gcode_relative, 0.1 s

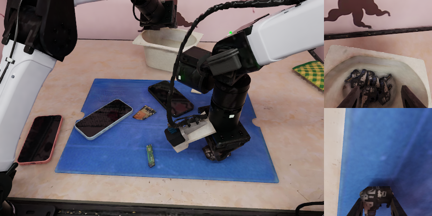R 162 -111 35, -1 -2 -100, 96 27 -1, 35. L 576 11 140, 65 -33 -69, -25 -94 22, 54. Camera -154 -1 445, 74 3 -68, 4 -100 0

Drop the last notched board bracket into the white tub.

T1 G91 G1 X-0.4 Y-0.2 Z0.1 A0.0 B0.0 C0.0 S0.0
T2 G91 G1 X0.0 Y0.0 Z0.0 A0.0 B0.0 C0.0 S54.7
